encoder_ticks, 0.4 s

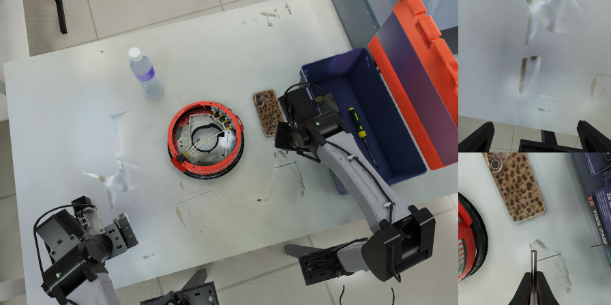R joints 10 96 79 -59 3 32, 352 -173 125, 23 -1 -97, -37 -93 -8, 8. L joints 26 70 65 -70 5 14, 219 326 162, 24 4 -97, 20 -98 1, 89. Camera 153 49 949, 24 -7 -97, -26 -97 0
2162,3137,2948,1373,2085,2407,8,2343,2848,2784,1249,2100,2207,89

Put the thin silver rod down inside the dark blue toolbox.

1967,3106,3144,1138,1908,2050,0,2343,2848,2784,1249,2100,2207,90
